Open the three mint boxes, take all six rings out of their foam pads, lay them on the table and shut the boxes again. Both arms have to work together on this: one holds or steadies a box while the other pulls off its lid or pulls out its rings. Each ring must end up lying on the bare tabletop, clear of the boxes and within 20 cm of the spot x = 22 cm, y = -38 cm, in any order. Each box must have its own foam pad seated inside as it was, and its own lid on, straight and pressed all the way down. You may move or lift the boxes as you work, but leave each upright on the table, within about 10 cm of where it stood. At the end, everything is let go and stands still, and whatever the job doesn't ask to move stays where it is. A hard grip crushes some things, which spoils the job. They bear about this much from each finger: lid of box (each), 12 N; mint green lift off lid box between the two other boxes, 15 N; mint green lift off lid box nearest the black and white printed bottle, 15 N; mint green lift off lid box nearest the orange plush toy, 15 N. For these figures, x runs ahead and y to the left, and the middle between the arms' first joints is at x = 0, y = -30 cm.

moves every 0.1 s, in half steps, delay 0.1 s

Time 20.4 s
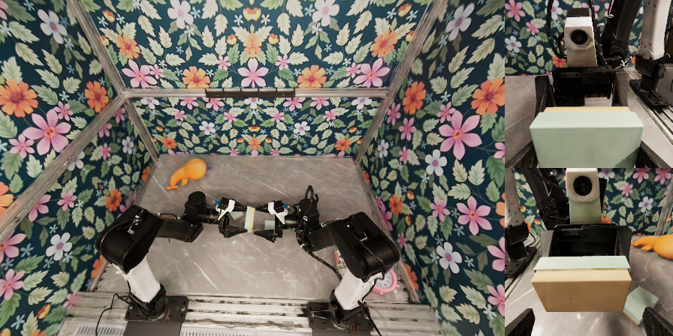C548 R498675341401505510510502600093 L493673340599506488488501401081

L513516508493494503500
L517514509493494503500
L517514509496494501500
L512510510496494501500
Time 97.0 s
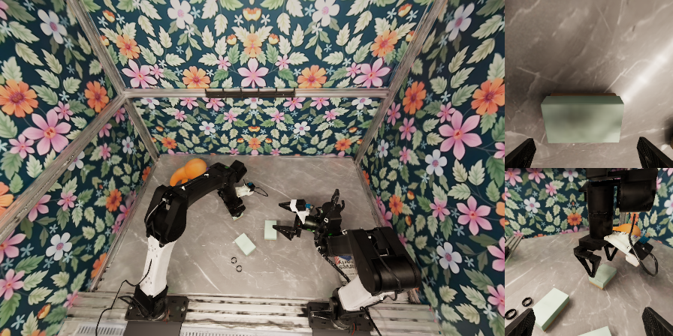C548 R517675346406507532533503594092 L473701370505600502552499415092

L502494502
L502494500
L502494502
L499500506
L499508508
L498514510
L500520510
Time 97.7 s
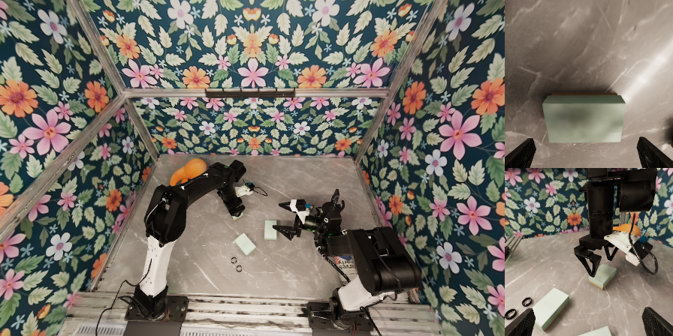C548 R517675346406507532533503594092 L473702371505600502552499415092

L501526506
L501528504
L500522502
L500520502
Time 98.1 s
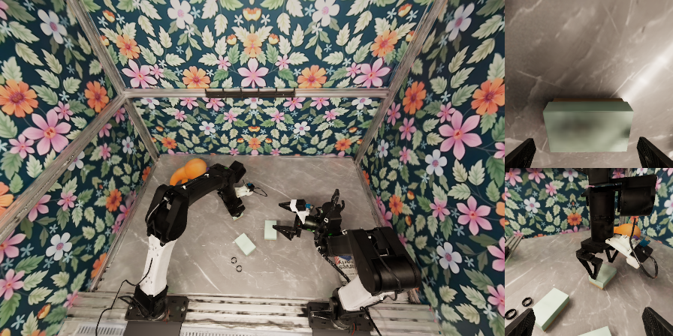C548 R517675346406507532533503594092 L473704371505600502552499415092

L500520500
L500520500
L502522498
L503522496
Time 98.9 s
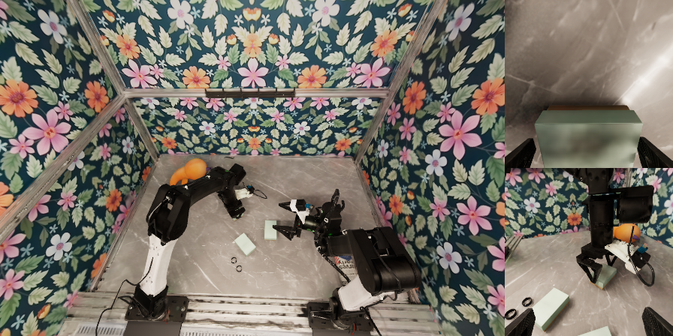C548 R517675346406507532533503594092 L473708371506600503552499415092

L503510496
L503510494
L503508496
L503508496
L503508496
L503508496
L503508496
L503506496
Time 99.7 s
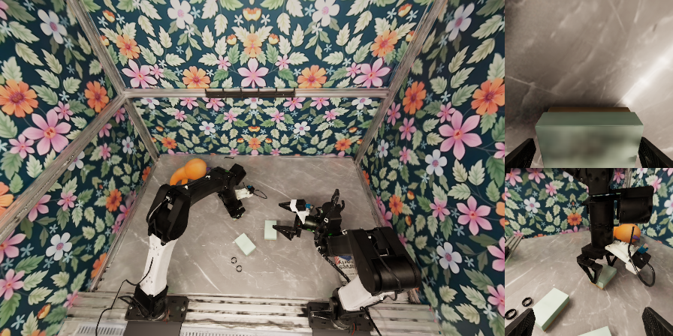C548 R517675346406507532533503594092 L473708372506600503552499415092

L501506496
hold
hold
hold
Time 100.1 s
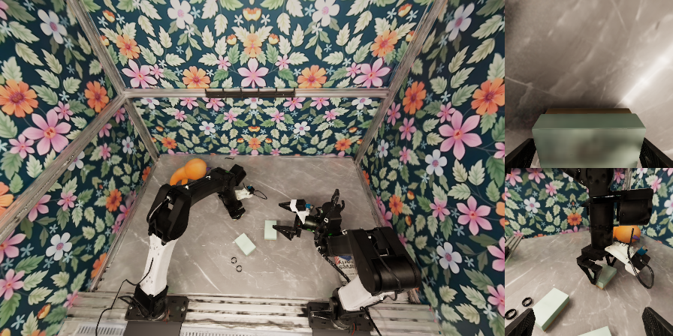C548 R517675346406507532533503594092 L473709371505600502552499415092

hold
L500500500500498500487
L500500500500498500487
L500498500500498500492
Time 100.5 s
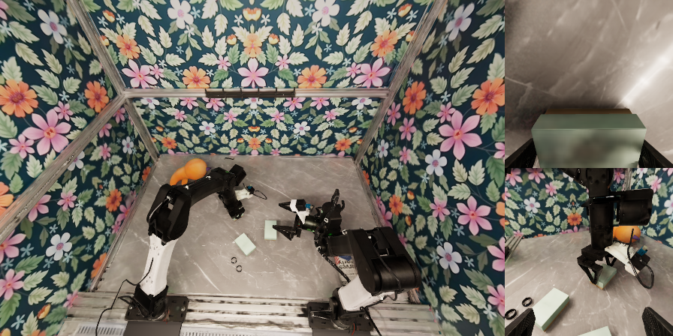C548 R517675346406507532533503594092 L473709371505600502552499415084

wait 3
L500476500
L500452500
L500430498
L503412496
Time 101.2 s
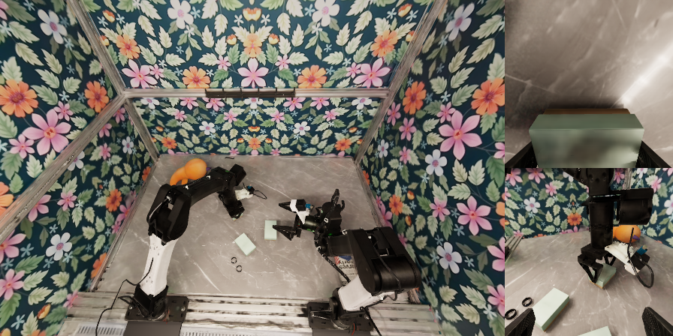C548 R517675346406507532533503594092 L473706371505600501553499415081

L504414489504504489500
L504420478506508479500
L507424473511512465500
L513432476514518456500
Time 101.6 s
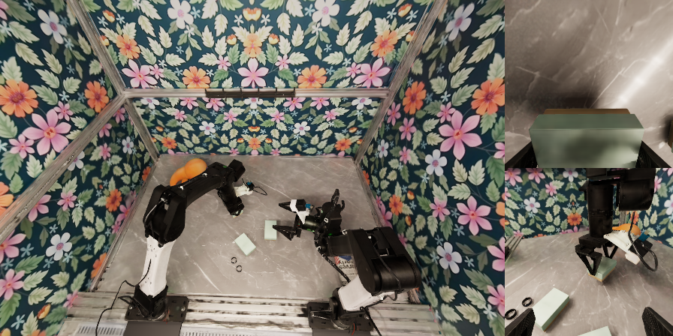C548 R517675346406507532533503594092 L473699368511599501551495414081

L517440483518520448500
L522444490521522443500
L530442489523522441500
L534438490526524440500
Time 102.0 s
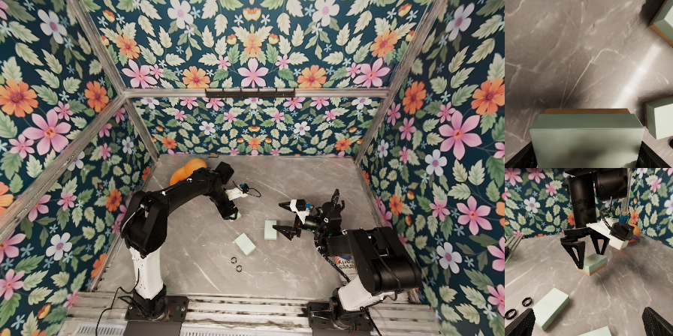C548 R517675346406507532533503594092 L472696361531595501544487411081

L538436491528524438500
L536434491528524438500
L534434490528524438500
L534430490530524436500
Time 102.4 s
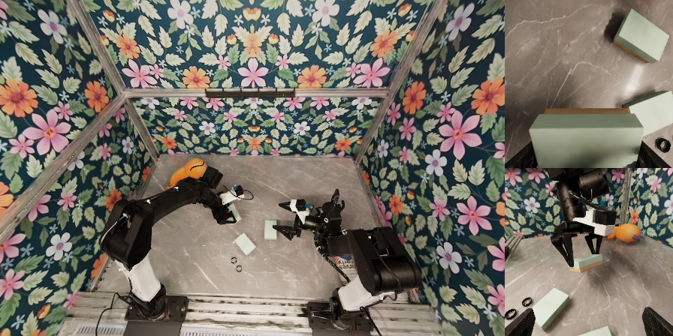C548 R517675346406507532533503594092 L474693357552586503535482408081

L535428488530524436500
L533426486530524436500
L533424486530526436500
L532424484532526437500
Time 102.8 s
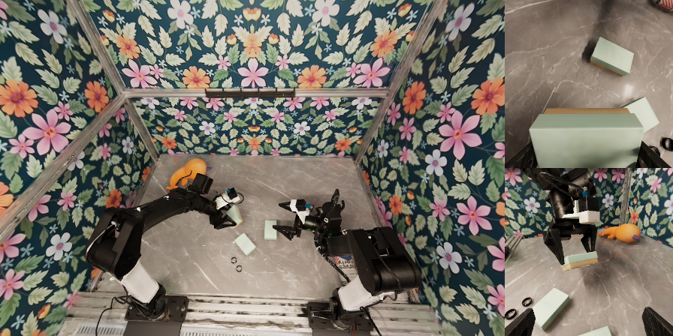C548 R517675346406507532533503594092 L476690353572570503524480405081

R469500492502490502500 L529426485531524441500
R440500485502478502500 L525426486531522445500
R424500482502474502500 L522426490530520449500
R415496484504472503500 L520428492528518450500
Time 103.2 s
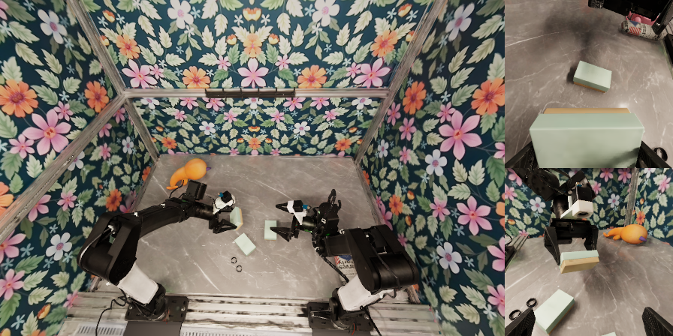C548 R511676343403507524525504597092 L479686349587549501511482402081

R419492487506474503500 L518430489527516454500
R425494490506476503500 L514432488525514456500
R442496495504482503500 L511436494523512464500
R467498502502492502500 L512434490526514458500
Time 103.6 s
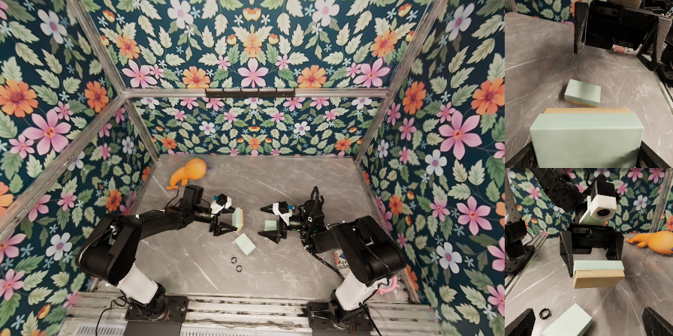C548 R500675340401506510510502599092 L480683346594534498504485401081

R483498505 L515432486527518452500
R491500506 L520438481525518452500
R491500506 L523442486524516458500
R491500504 L520442490525512466500
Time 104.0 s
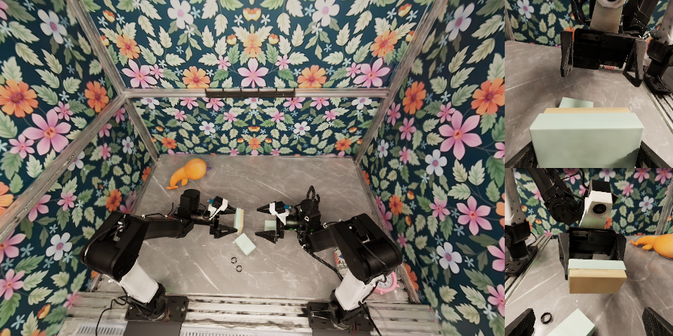C548 R499675340401506509509502600092 L482681344598518495498488401081

R491500504 L521442494525510474500
R491500504 L521450494522508482500
R491500504 L521462494516504489500
R491500504 L521472496514502492500
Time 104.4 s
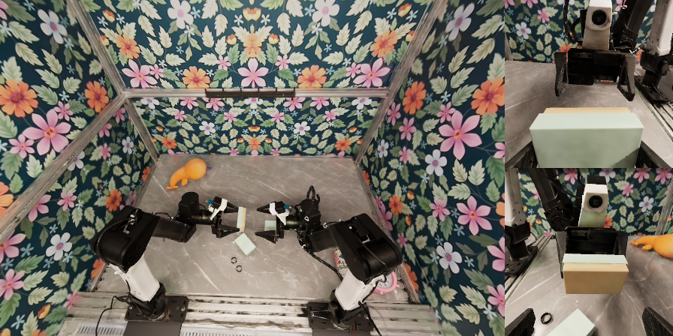C548 R499675340401506509509502600092 L485677342599508492493494400081

R491500504 L518478499511500494500
R491500504 L511480504511498496500
R495500505 L506482509511496496500
R497498504 L504482511511496496500
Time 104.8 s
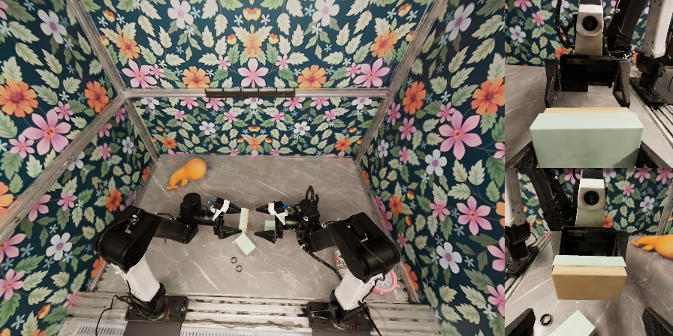C548 R498675340401505509509502600092 L487676341599507490491494401081

L504482509511496496500
L504482509511496496500
L504482509511498496500
L504482509511498496500
L504482509511498496500
L504482509511498496500
L504482509511498496500
L504482509511498496500
L504484509509498496500
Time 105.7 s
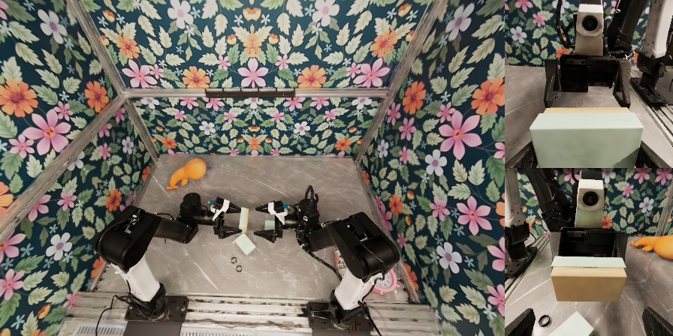C548 R498675341401505509509502600092 L487675342599507491491496400081

L503488507507498497500
L502494502
hold
hold
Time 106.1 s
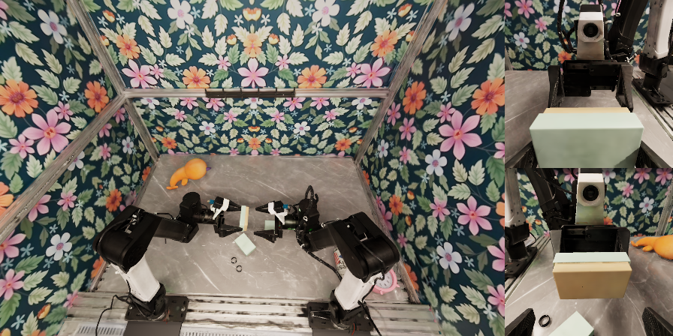C548 R498675341401505509509502600092 L488674342599506492492499400081

hold
L509498498
L515498497
L521498494498502500500
L523498496
L522500500
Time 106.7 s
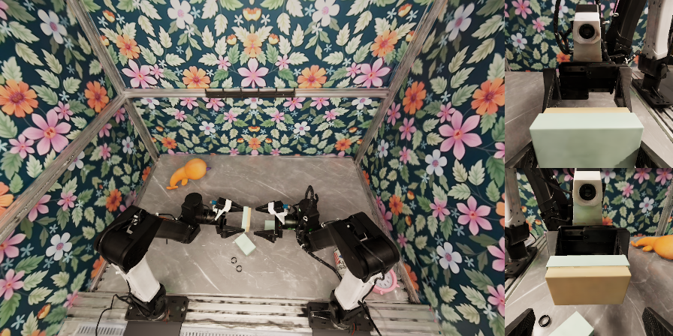C548 R498675341401505509509502600092 L491674341599506490490499400081

L520504502
L511504504
L511504504
L511504504
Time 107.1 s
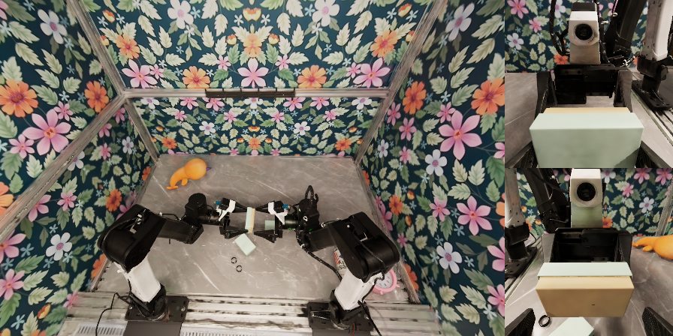C548 R498675341401505509509502600092 L493674340599506490490499401081

L516504503
L518506503
L511504504
L505502505
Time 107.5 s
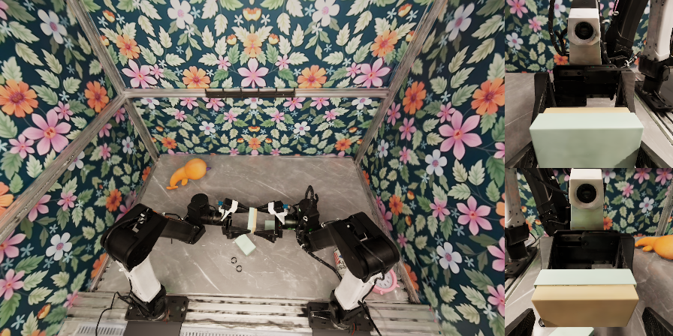C548 R498675341401505509509502600092 L495674340599506490490499401081

L501502504
L501502504
hold
hold
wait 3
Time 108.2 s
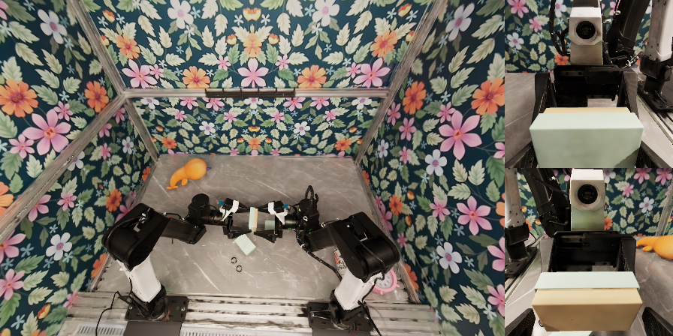C548 R498675341401505509509502600092 L496675341599506490491498400081

hold
hold
hold
R500500500500500500482
R500502500500500500482
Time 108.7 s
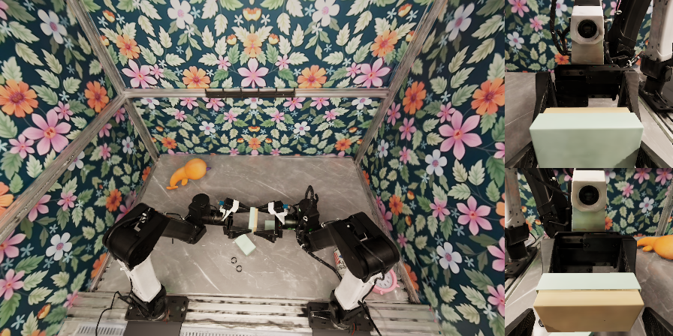C548 R498675341401505509509502600088 L496675341599506491491498400081

R500500500500500500489
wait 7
L488498500
L477496502
L467496502
L457494500
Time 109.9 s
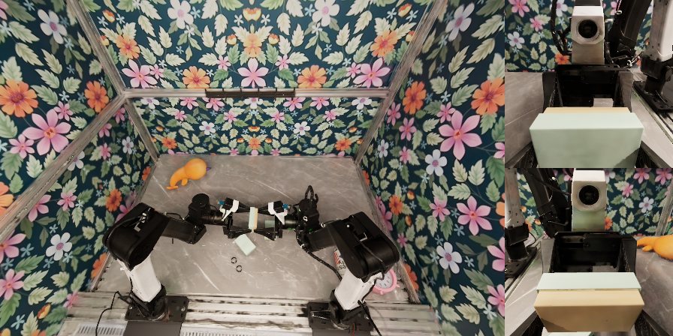C548 R497675341401505510510502600076 L495675341599506490490498400081

L453496501
L455498500
R503502496 L462512505499500518500
L469524502498502534500
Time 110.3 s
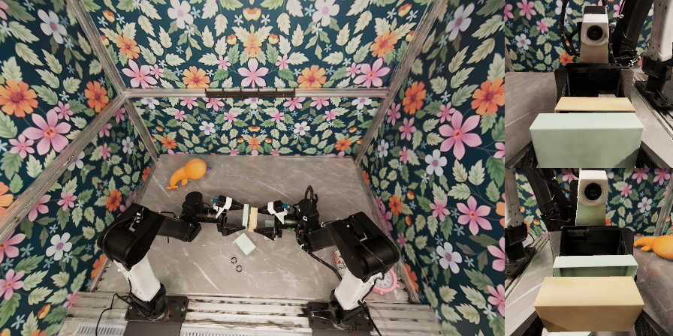C548 R497675341401505510510502600076 L489674344600507493493498400081

L474532507497504546500
L475546512496502554500
L470574509488500563500
L467582504486498566500
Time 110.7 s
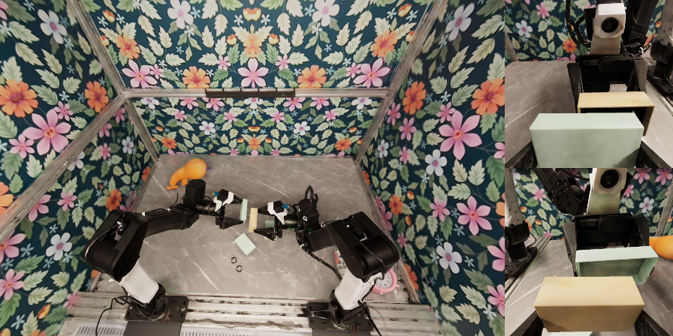C548 R497675341401505509509502600075 L488674350597526495494503400081

L463582501488498567500
L462586499486498566500
L462582497486498566500
L463572501488498565500
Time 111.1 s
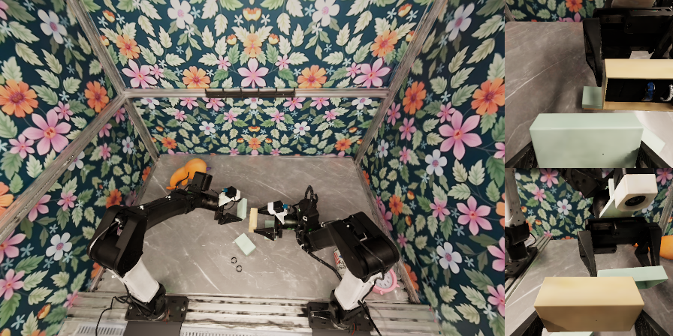C548 R497675341401505509509502600075 L484682356585552498497500400081

L465566500490498563500
L464562499490498563500
L461562501488498563500
L461560503488498563500
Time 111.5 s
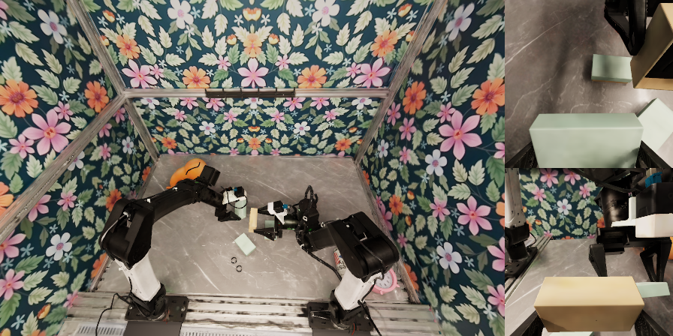C548 R497675341401505509509502600075 L482689360567574500500500400081

L460556505490498563500
L459556502490498563500
L457552500490498563500
L455552502490496563500
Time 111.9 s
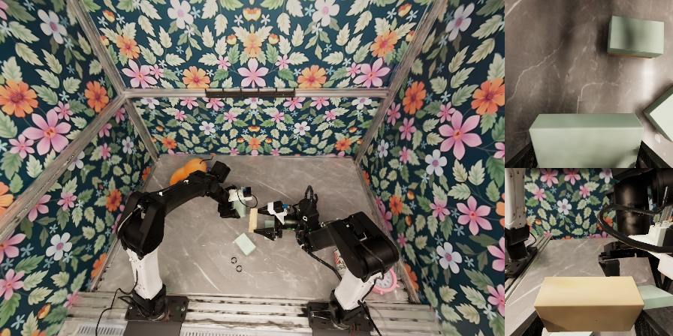C548 R497675341401505509509502600075 L480695366545589501502501400081

L453550499488496563500
L454550497488494565500
L454548494487494557500
L456548486488494551500
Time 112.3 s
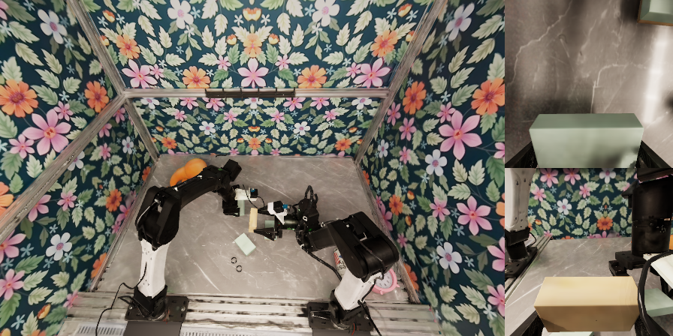C548 R497675341401505509509502600075 L479701371520598503502503400081

L457534478487494536500
L464530477487496526500
L471526478489496516500
L477526479490498512500
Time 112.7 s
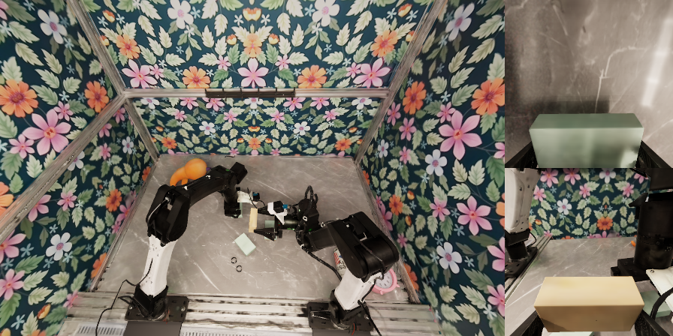C548 R497675341401505509509502600075 L476706371509600503504502400081

L480522478490498508500
L482526478488498508500
L482530476488500508500
L482534474488500508500
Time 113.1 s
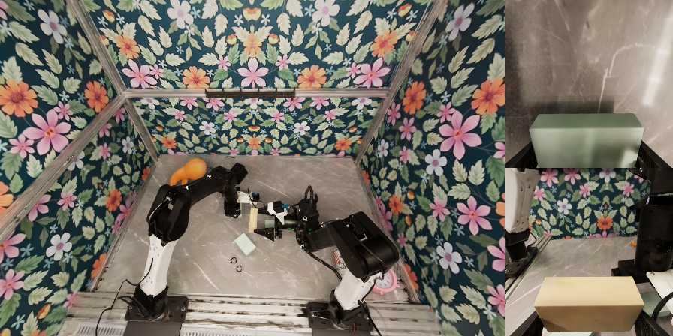C548 R497675341401505509509502600075 L475707372507600504504503400081

L482538474488498508500
L480534474486498508500
L482528474486498508500
L483522472489500506500
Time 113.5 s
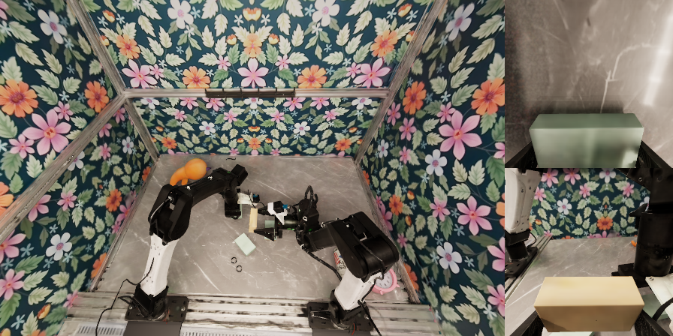C548 R497675341401505509509502600075 L475709372507600503504503400081

L483516472489500506500
L483516472489500506500
L482512474489500506500
L482512474489500506500
